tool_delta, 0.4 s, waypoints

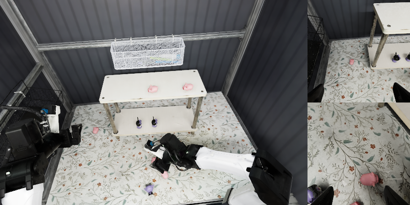R -22 763 349, -63 73 26, 38 0 93, 71. L -342 499 357, -1 48 88, 100 -1 1, 94. Camera 874, -3 72 69, 100 4 0

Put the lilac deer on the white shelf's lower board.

R484442487542514456500 L499500501500500500500
